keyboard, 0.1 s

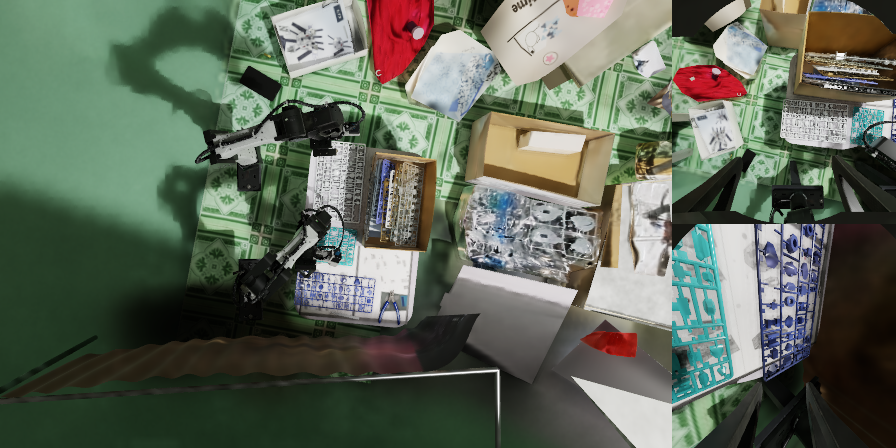R -4 1921 -168, 3 74 -68, -7 -67 -74, 45. L 75 1668 246, 48 88 1, 1 0 -100, 94. Camera 1985, 5 100 -1, 100 -5 0

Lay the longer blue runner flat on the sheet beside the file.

R> d1 r13 z5
